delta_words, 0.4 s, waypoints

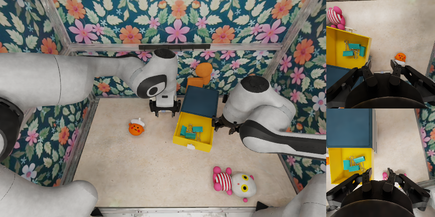R 266 628 405, 4 98 17, 96 1 -28, 51. L 5 613 484, 0 100 3, -100 0 2, 62. Camera 889, -1 76 65, 100 1 0

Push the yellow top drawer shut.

R left 99 up 1 near 34 tipaway 2 tipright 1 close 1 L left 25 up 5 away 7 tipnear 2
